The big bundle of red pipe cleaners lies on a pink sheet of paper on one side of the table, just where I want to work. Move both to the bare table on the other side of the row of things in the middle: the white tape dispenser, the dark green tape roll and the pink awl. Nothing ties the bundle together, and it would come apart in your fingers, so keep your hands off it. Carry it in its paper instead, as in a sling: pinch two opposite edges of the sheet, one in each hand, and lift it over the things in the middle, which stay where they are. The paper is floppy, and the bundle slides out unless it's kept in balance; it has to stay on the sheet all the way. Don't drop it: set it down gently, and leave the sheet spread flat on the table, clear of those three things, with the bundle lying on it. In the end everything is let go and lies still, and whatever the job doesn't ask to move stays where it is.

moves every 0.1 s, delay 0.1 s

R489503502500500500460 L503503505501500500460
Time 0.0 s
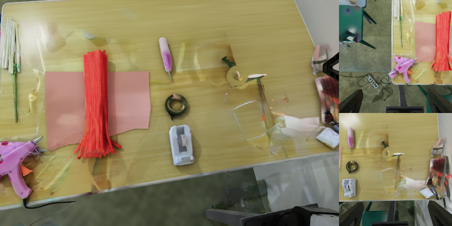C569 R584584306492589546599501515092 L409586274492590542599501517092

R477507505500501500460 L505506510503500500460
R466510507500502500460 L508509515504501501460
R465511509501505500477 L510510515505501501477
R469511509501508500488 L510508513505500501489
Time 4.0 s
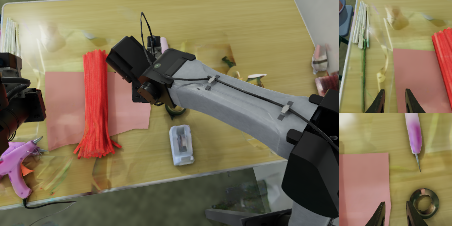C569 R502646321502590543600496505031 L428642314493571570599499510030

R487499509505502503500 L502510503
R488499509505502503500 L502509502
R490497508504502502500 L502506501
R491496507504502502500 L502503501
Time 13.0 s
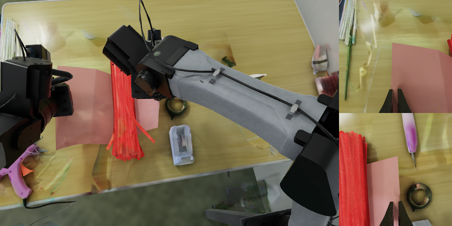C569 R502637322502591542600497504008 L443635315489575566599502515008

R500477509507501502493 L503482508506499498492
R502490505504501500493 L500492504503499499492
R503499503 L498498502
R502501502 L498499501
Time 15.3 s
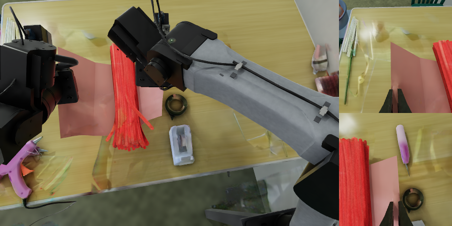C569 R508627325501588547600498501008 L452622319490570571599500514008

R549476496 L544493500
R547487494 L542504499496500500492
R533497493498499498493 L529512498495500501492
R533500493498499498493 L530514499495500501492
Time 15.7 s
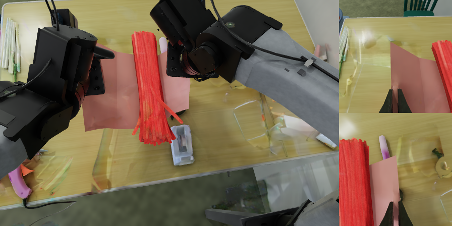C569 R522619326501588548600499499008 L466615320492568573599498513008

R537501493 L535515499495500501492
R545501494 L544514500496501501492
R531499494 L532515499496500501492
R529500493 L531515498496500501492
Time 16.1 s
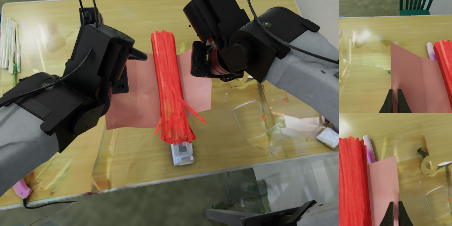C569 R535618326504588547600498497008 L477615321492568573599498512008

R532503494499498501493 L535516498496500502492
R541505493 L545516499496501502492
R529503493 L534517498496501501492
R527502493499497501493 L532517498496501501492
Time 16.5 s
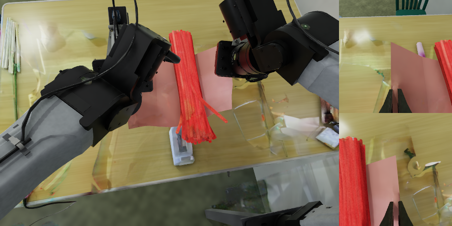C569 R547618326505588547600498495008 L489614321493568573599498511008

R530504494499497501493 L535517499496501502492
R539505494 L546516499497502502492
R527504493499497501493 L535519497496501502492
R525505493499496502493 L534521497496501502492
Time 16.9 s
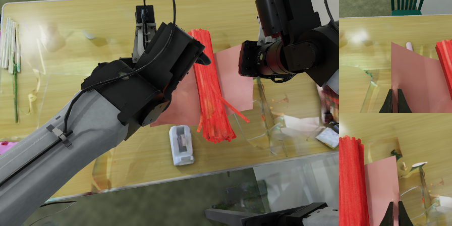C569 R560617326506588547600497493008 L500614322494568573599498510008

R527507494499496502493 L536520498496501502492
R536509493499497502493 L546521498497502502492
R523508493499496502493 L535522496496501502492
R521512493499495502493 L534527496496501503492
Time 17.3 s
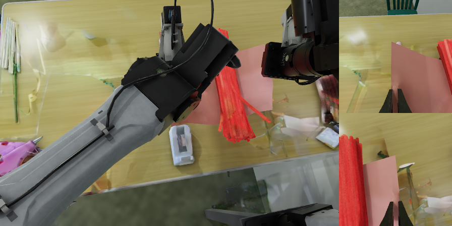C569 R572618326507588547600497491008 L512615323495568573600498509008

R523516494499495502493 L535530498496501503492
R531520493498496502493 L543533498497502503492
R518516493498495503493 L533532495496502503492
R514519493499494503493 L530536495496501503492
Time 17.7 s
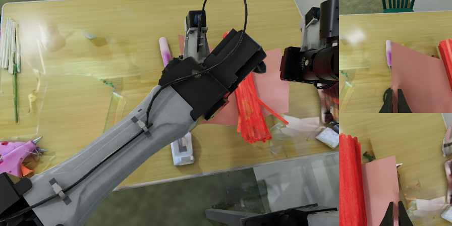C569 R584622326508588546599496490008 L522618324495569572600498508008

R516523495500494504493 L530537497497501503492
R518524494499496503493 L531538497497501503492
R517528492498495503493 L530546494496502504492
R516532494499494504493 L527549495497501503492
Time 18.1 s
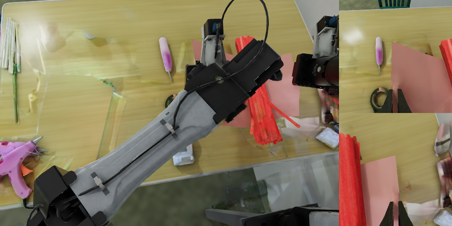C569 R592627326509588547599496489008 L531624325496569573600498508008

R508527494498494504493 L518541495497501503492
R506529494497494504493 L514541494496501504492
R505533495497494505493 L514540494497501503492
R509538494497495505493 L512544494497501503492
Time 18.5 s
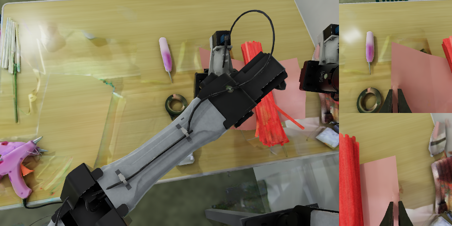C569 R600633327509587549599496489008 L535630326496569573600497508008

R508539493497495505493 L511549493496502504492
R505540493497495505493 L506556491495501506492
R504540493497495505493 L502563491494501507492
R498532492497495505493 L499558490494501508492
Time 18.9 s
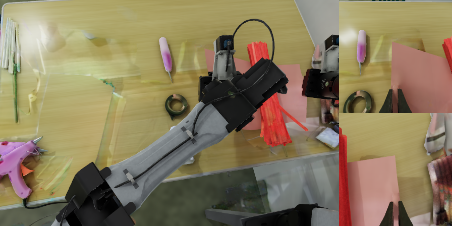C569 R607642327509587549599497489008 L539635327500567574600493507008

R494530492497495504493 L496556489494501508492
R493528494498495504493 L495552491494501507492
R494530493497496504493 L492550491494500508492
R494526492497497504493 L492542491495501507492
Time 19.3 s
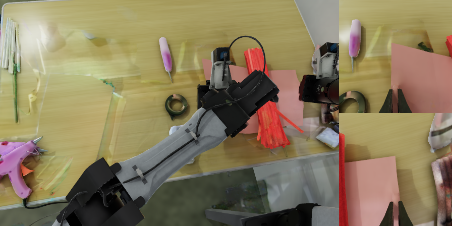C569 R607649327507588548599497490008 L540644326499568574600495507008

R493522493498497504493 L493541491495501507492
R493521493498497503493 L492540491495501507492
R493521493498497503493 L493534492496501506492
R492521492498497503493 L493535491495501507492
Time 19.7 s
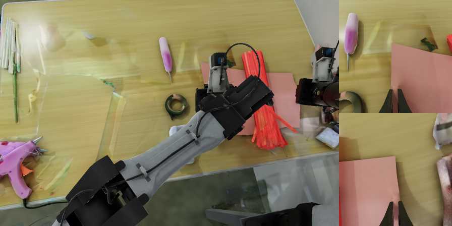C569 R608652327507588548600497491008 L540649326499568574600495507008

R492521492498497503493 L492534491495501507492
R492520492498497503493 L493534492495501507492
R492517492498497504493 L493534492495501507492
R492515492498497504493 L493533491495501507492
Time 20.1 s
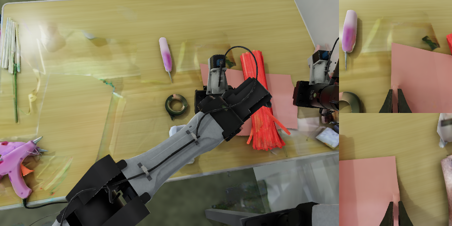C569 R608655327507588548600497491008 L540650326499568574600495507008

R492513492498497504493 L493533491495501507492
R492512492498497503493 L492534491495501507492
R491512492498497503493 L492534491495501507492
R491512492498497503493 L492533491495501507492
